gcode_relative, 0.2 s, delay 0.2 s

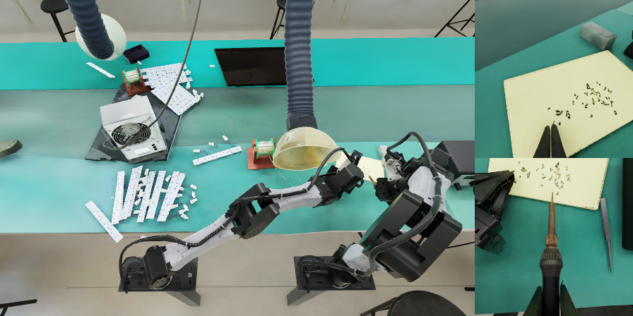R 224 -425 89, 33 -2 -94, -7 -100 -1, 15. L 356 -369 17, 70 -55 -45, -62 -79 0, 0. Camera -146 25 842, 56 1 -83, 0 -100 -1

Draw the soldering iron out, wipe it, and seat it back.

T1 G91 G1 X-19.5 Y-14.4 Z23.5 A1.4 B1.2 C0.8 S0.0
T2 G91 G1 X0.5 Y-2.5 Z25.0 A-1.5 B-0.7 C0.0 S0.0
